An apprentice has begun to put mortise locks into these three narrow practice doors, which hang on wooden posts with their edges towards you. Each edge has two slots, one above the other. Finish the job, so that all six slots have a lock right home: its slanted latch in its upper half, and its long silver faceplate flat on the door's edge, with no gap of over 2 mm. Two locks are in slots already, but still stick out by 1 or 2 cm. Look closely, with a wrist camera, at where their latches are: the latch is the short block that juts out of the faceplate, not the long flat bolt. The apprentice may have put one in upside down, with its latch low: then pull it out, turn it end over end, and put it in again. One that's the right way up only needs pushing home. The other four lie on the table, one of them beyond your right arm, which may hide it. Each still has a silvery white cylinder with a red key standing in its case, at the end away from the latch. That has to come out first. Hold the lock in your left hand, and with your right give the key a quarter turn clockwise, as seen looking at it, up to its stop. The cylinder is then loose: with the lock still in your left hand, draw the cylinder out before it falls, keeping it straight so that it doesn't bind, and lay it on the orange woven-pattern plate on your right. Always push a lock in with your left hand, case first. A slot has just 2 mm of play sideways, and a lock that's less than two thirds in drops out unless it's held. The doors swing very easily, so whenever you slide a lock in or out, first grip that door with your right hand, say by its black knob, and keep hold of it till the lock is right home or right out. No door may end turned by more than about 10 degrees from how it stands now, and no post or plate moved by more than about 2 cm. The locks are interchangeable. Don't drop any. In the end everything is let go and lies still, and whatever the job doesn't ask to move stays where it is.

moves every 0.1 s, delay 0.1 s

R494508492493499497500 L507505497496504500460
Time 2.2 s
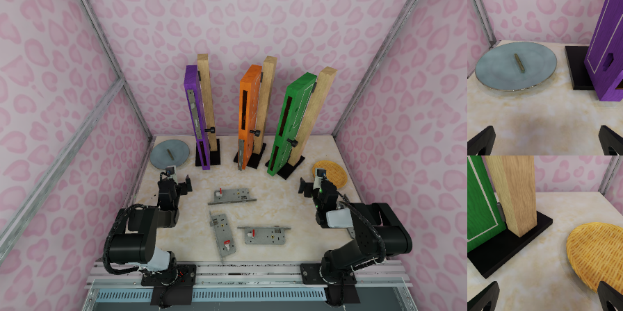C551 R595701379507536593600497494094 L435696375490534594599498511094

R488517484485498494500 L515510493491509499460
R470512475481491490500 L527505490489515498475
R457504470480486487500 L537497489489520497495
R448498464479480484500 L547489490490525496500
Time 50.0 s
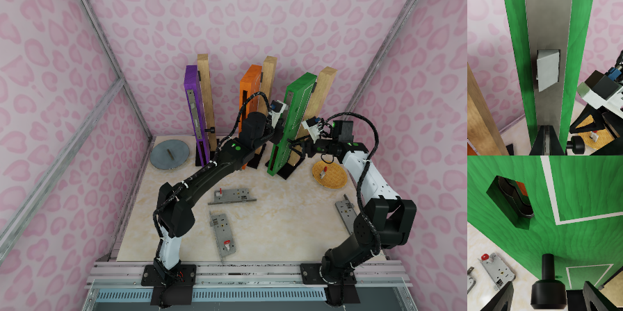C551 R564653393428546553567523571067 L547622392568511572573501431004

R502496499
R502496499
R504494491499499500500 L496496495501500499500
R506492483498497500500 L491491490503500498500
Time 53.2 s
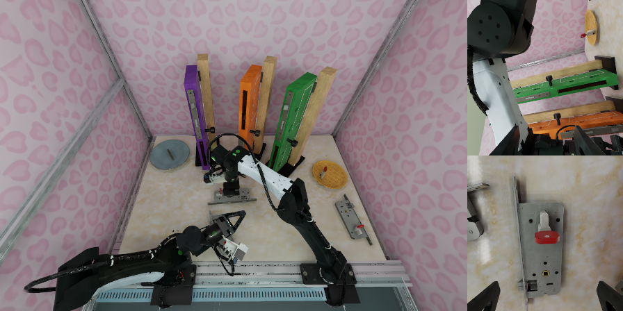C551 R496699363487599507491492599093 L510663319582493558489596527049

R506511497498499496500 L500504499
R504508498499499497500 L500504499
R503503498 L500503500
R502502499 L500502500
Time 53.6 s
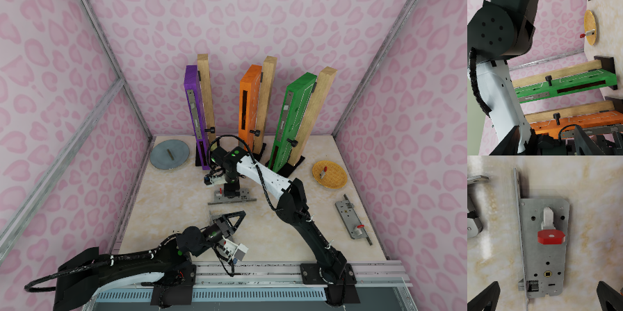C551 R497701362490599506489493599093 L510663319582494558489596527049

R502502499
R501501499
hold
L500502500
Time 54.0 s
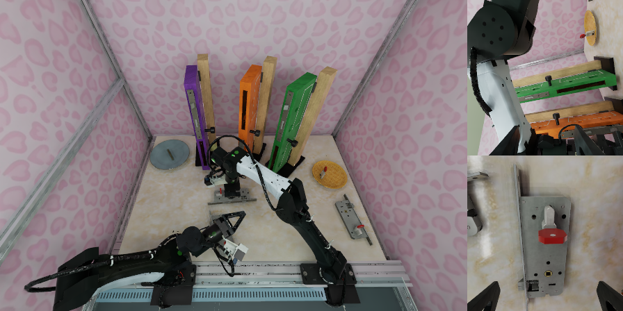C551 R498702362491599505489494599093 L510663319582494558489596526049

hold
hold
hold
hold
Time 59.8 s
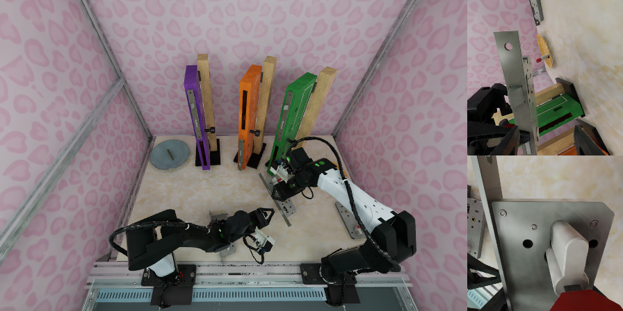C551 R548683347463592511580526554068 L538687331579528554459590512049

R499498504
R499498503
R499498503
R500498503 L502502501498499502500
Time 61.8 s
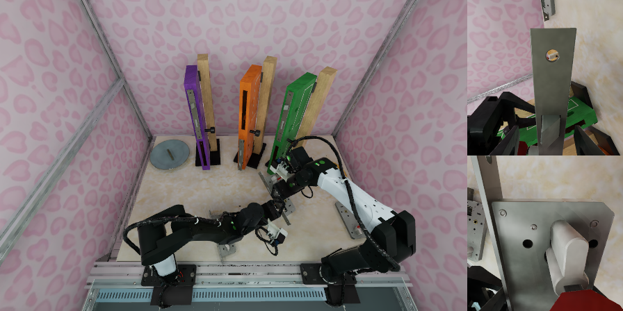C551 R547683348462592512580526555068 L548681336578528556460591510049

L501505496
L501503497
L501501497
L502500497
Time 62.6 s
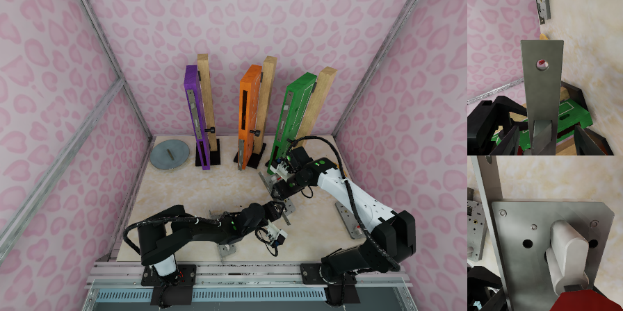C551 R547683348462592512580526555068 L549683336578531555459591508049

hold
L500499500501500499460
L500499500501500499460
L500499500501500499469
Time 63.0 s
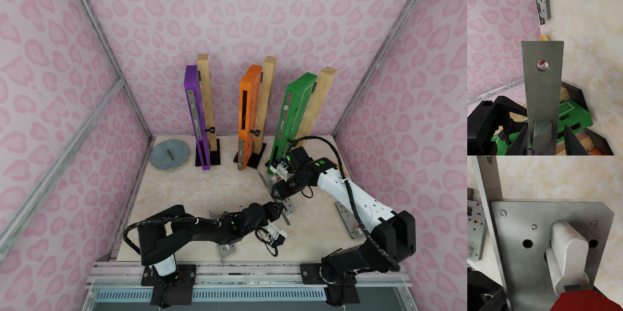C551 R547683348462592511580526555068 L549683335578530554459591508026

L499501501500499500481
L499501501500499500481
L499501501500499500481
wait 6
R500500500500500499526
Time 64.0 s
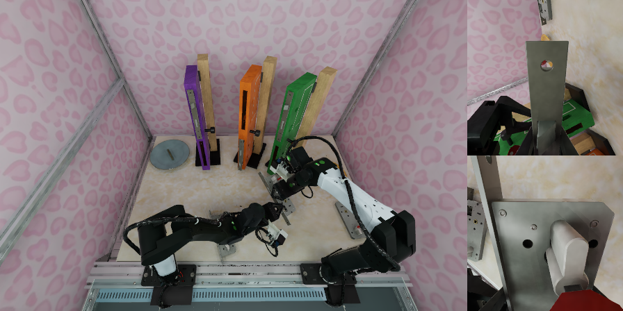C551 R547683348462592511580526555068 L549683335579530554459591509020

R500500500500500499526
R500500500500500499523
R503505495498501498500 L502484501503501495490
R505508493497501497500 L509461504507501488490
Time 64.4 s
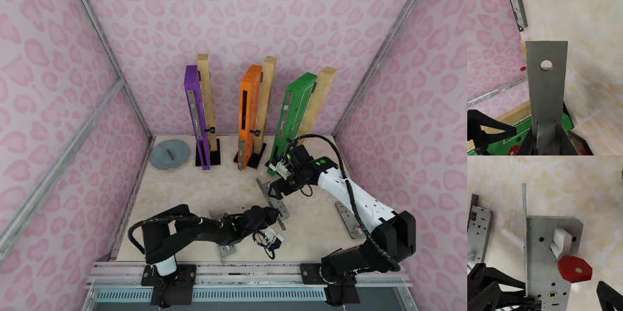C551 R546681350460591514579526556093 L546694334574543552449586501020

R505508493497501497500 L512452506509501485490
R505508493497501497500 L512453506509501485490
R511501485493500496500 L511455506509501486490
R516492478490499495500 L510460505507500488490
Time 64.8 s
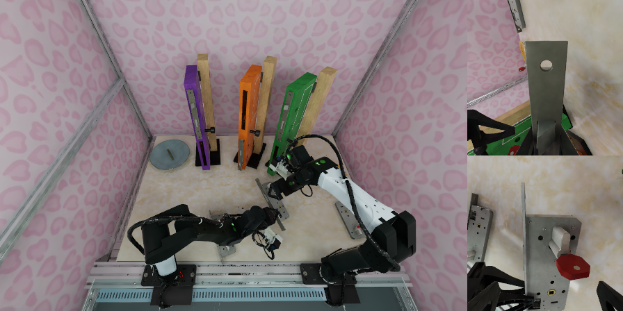C551 R546681349460591513579526555093 L546693334574541552450587502020

R519475482498487495500 L508469505506500490490
R519458492507475497500 L506480504504500493490
R514453504518457496460 L504491502502500497490
R509457508524444495460 L501499501
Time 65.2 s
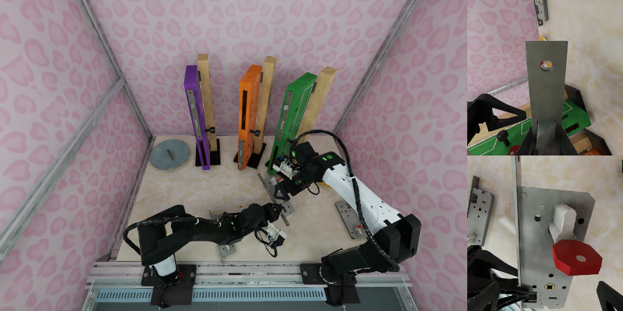C551 R551674347463593509573522564084 L548684335578531554458591508020

R502473508525434492463
R499489507524430490484
R497497508524428489492
R496497509525427489500
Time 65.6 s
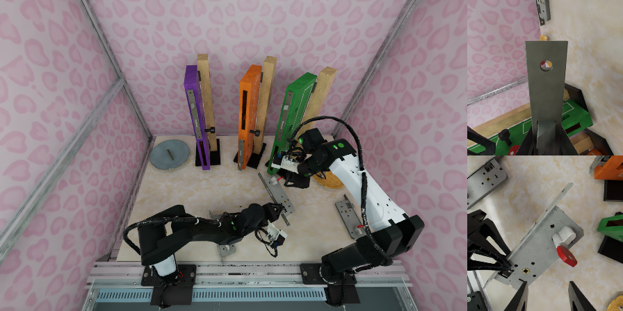C551 R552663350462592513524496597039 L549683335578531554459591508020

R494495515525436492500
R491495518524446494500
R492503510514464496500
R493509503506478498500 L500502500
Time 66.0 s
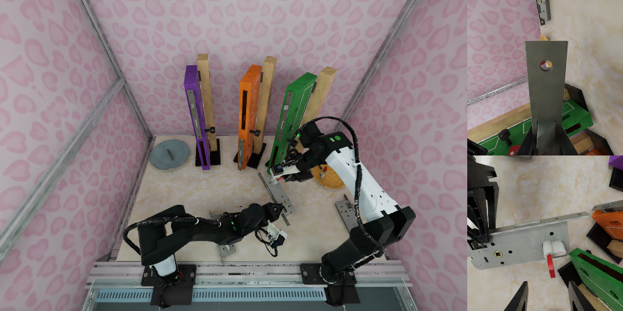C551 R551661355461591513466473590039 L549683335578530554459591508020

R495509500501488499500 L500502500
R496509500499493499500 L500502500
R497509500497496500500 L500502500
R497509500497497500500 L500503500
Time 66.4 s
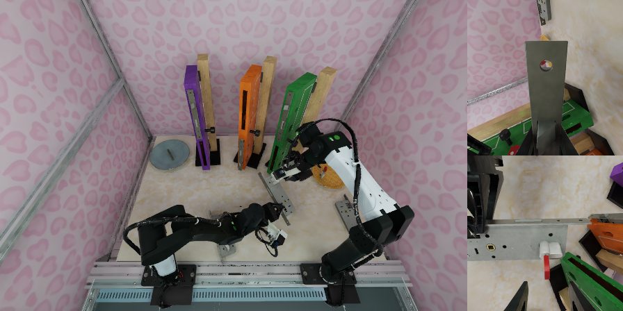C551 R551661355461591514455468583039 L549683335578530554459591509020

R497509500496498500500 L499503500
R497509500496498500500 L499503500
R497508500496499500500 L499503500
R498505499 L499503500
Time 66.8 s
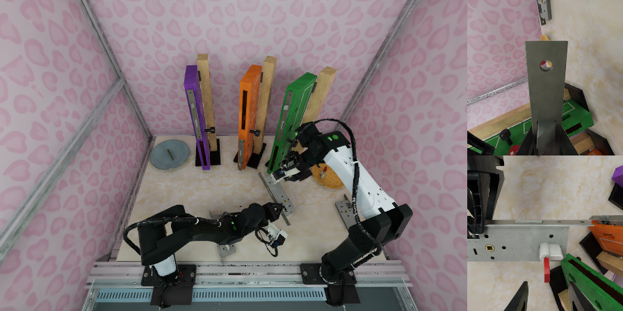C551 R551662356461591512453469583039 L549683335578530554459591509020

R499502498 L499503500
R500500498 L499503500
R500500498 L499503500
R500500498 L500502500
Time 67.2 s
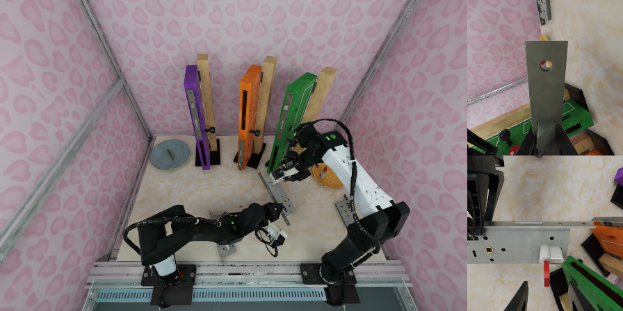C551 R550663356461591510453470583039 L549683335578530554459591509020

L500502500
hold
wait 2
R498506506503500502500
R496512513505500504500
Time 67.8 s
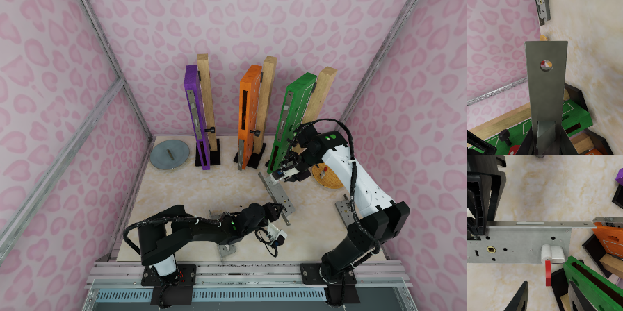C551 R550664355461591510453471583039 L549683335578531554459591508020

R496518512504500503500
R496516510504501502500
R496510506503501502500
R498507503502501501500
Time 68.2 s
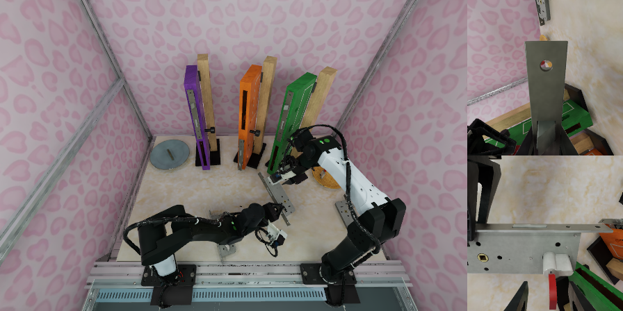C551 R549671356460591508453472584039 L549683335578531554459591508020

R498500503503500501500
R498497503503501501500
R499496502503501501461
R499496502503501501461
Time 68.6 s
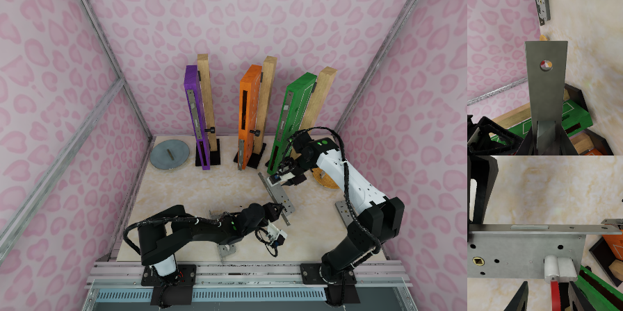C551 R549673357460591508453472584027 L549683335578531554459591508020

R500496502502501501484
R500496500502501501495
R500496500502501501495
R501496500502501501495
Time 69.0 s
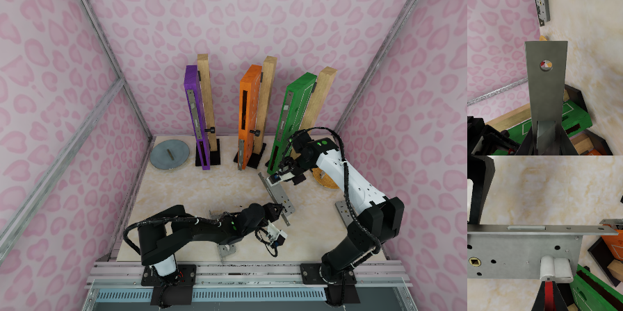C551 R549673357460591509453471584006 L549684335578531554458591508020

R500495500495513502495
R499495499489525503495
R498495499481543505495
R498495499476555507495
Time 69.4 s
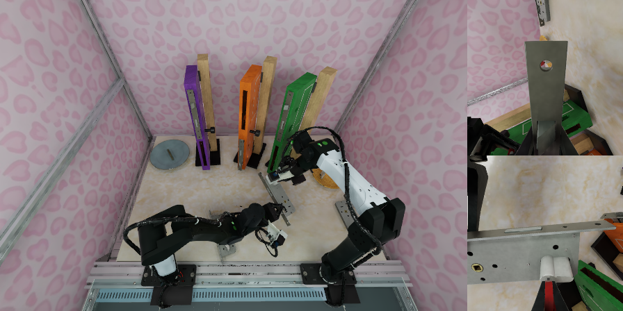C551 R549673357460591509466476591006 L549683335578531554459591508020

R497495499472564508495
R496494499470568509495
R497494499470569509495
R497494500470568509495
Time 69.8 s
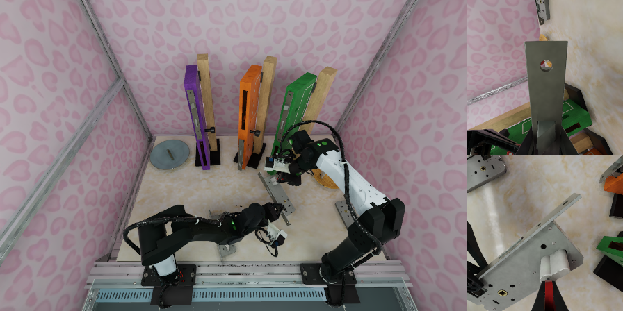C551 R548673356461592508524502597006 L549683335578531554458591508020

R498494500475558508495
R498494501479550507495
R499494502485538505495
R499494502489529504495
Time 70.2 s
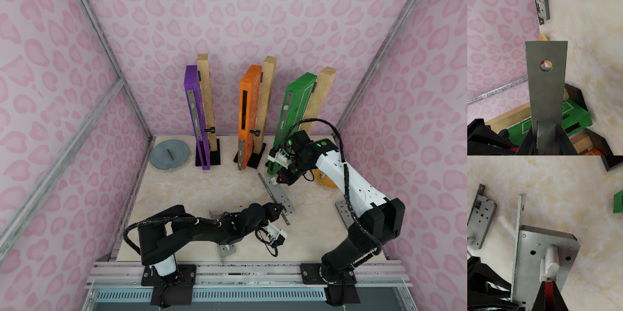C551 R547673356461592507571525566006 L549683335578531555458591508020

R500494502494518503495
R500495503497510502495
R500494503500505501495
R500494503501503501495
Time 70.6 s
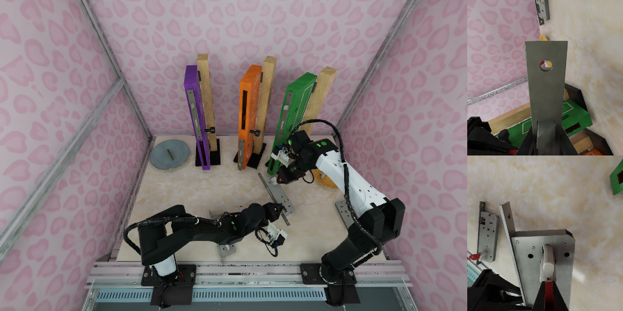C551 R547673356461592507581531549006 L549684335578531554458591508020

R500493503503499500495
R500493503504495500495
R502490502504496500495
R503486502504496500495
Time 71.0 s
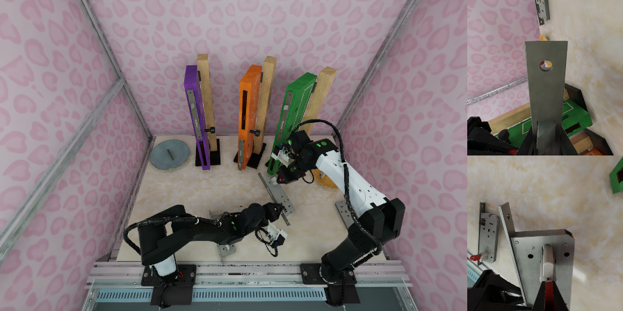C551 R547673356461592507582531549006 L549683335578531554458591508020

R505483501504497500495
R506481500503497500495
R506480499503497501495 L499503499
R506479499502497501495 L498505499
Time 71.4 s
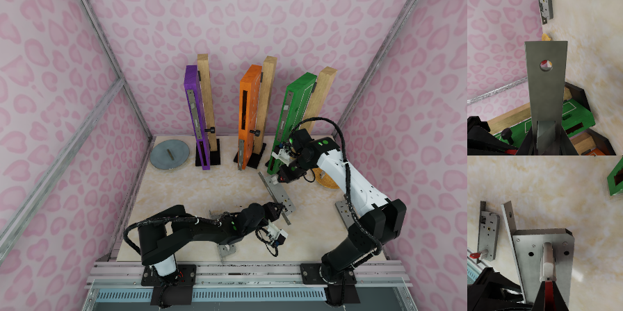C551 R548670356462592507581530551006 L549682335579529555460591509020

R505484500502498501495 L498504499
R502488501502498501495 L499504499
R501492502502498502495 L498504499
R500492504503498502495 L498504500
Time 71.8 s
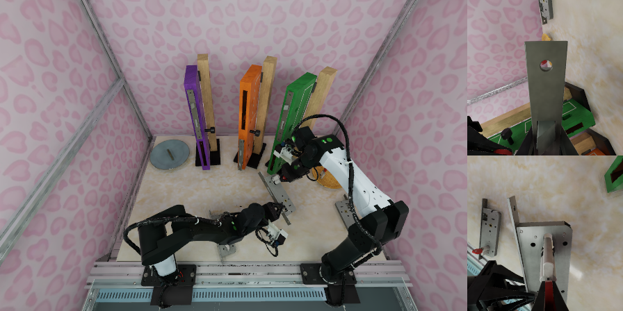C551 R549667355462592506581530551006 L549682335579529555460591509020

R499492505504498502495 L498504500
R499492506504498502495 L499504499
R499492505504498502495 L499503499
R499494505503499502495 L499502500
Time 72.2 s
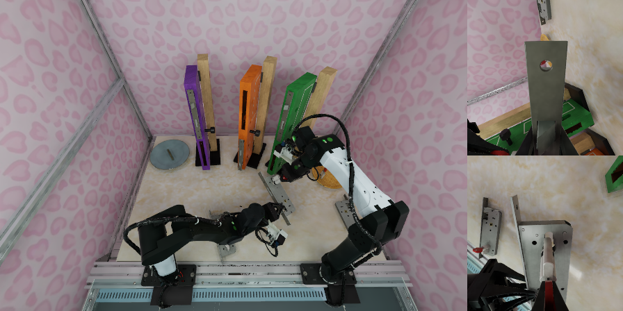C551 R549667355462592507580530552006 L549683335578530554459591509020

R499497503
R499499502
hold
hold
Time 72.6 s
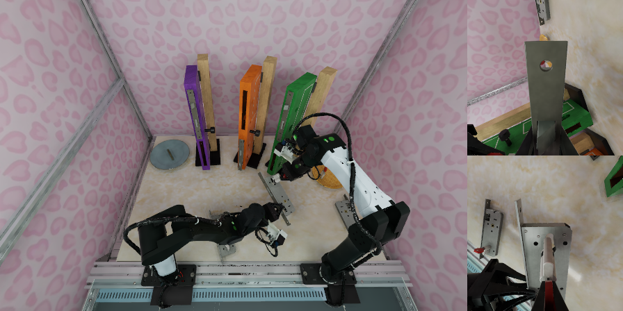C551 R549666355461592507580530553006 L549683335578531554458591509020

hold
hold
hold
hold
hold
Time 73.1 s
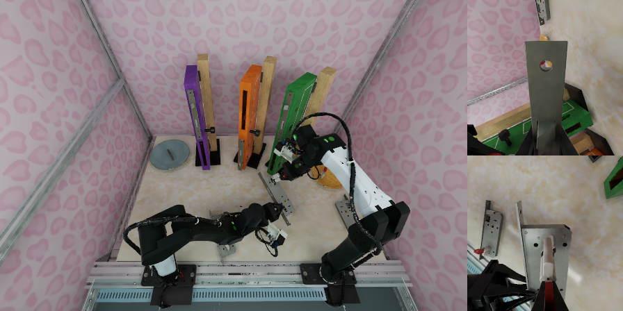C551 R549666356460591508579530553006 L549683335578531554458591508020

hold
R503494495499499500495
R506489491498498500495
R524479498510491498495
R541474506522484495495
R564483511525482489495
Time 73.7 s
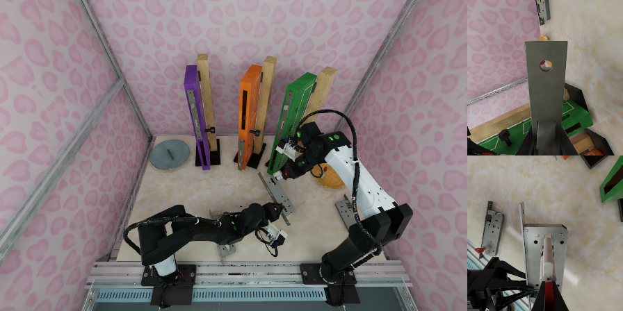C551 R553661357459591512578527557006 L549683335578531554458591508020

R578494513522483483495
R583511516513486478495
R585525518505489476495
R583533520497491476495
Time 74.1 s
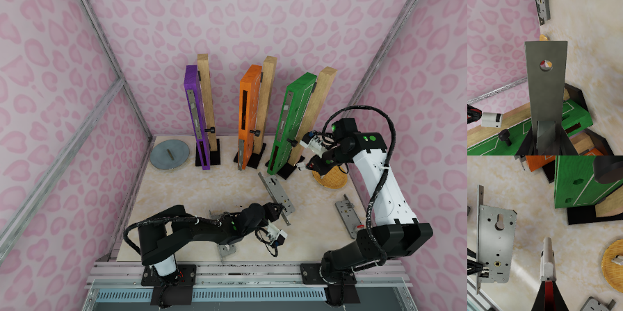C551 R577655363467589531574503568006 L549683335578531554458591508020

R583536522491494477495
R581540524487496479495
R579543522483498481495
R574550520479501484495
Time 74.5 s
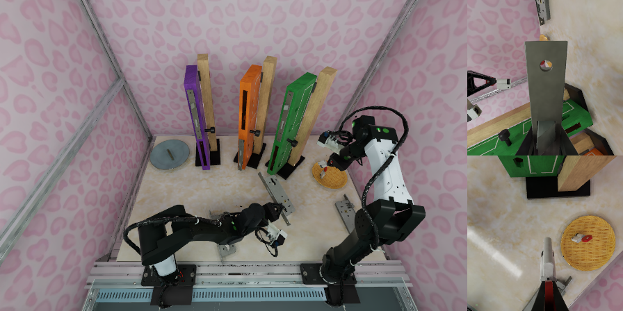C551 R603664373484595528572492569006 L549683335578531554458591508020

R569556519477503486495
R560562523480504488495
R554565528483505489495
R537562520488503491495
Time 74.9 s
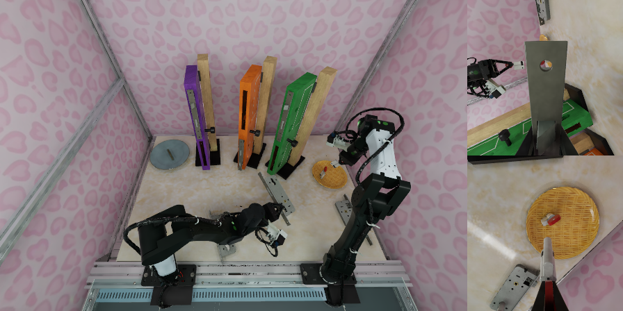C551 R624679385496599515574493567006 L549683335578531554458591508020

R523558512492502493495
R510551496492501496495
R505548490492500497495
R504542489492500497495
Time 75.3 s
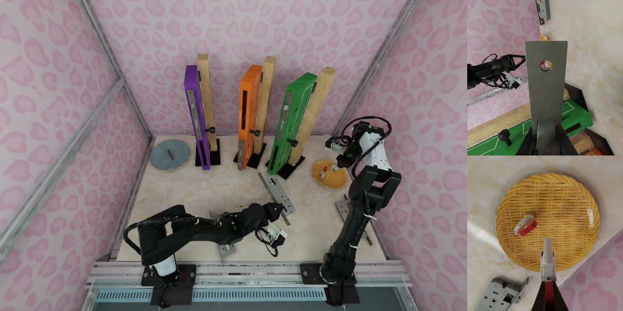C551 R630695390500600510575494566006 L549683335578531554458591508020

R503536488493500497495
R503527487493500498495
R501523484492500498495
R501516485492500498495
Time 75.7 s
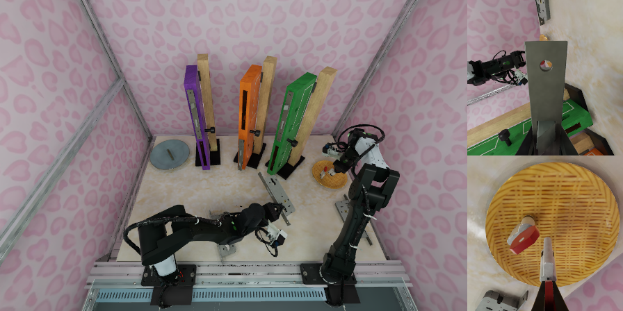C551 R630703390500600508575495566006 L549683335578531554458591508020

R501513485492500498495
R501511485492500498495
R501511485492500498495
R501511485492500498495
R501511485492500498495
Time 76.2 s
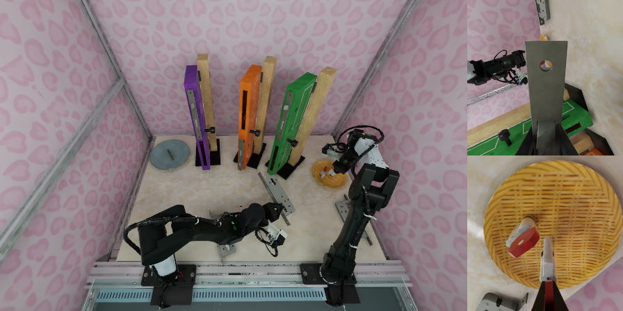C551 R630704389500600508575495566006 L549683335578531554458591508020

R501510486493500499495
R500508489494500499495
R499506492496500500495
R499504495
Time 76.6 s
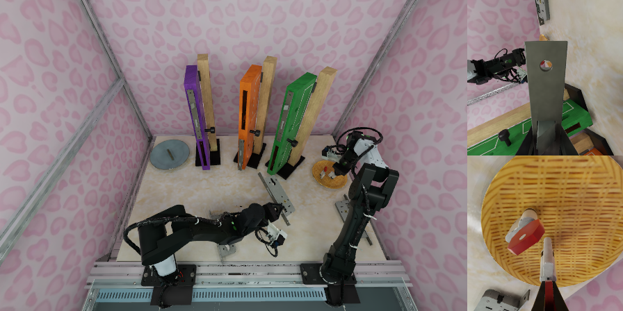C551 R630706387502600504575496566006 L549684335578531554458591508020

R498503497
hold
hold
hold
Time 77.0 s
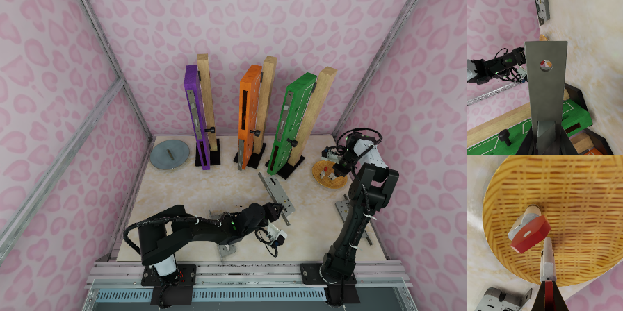C551 R630707386502600502575497566006 L549684335578531554458591508020

hold
R499501501500500500519
R500501501500500500519
R500501501500500500515
hold
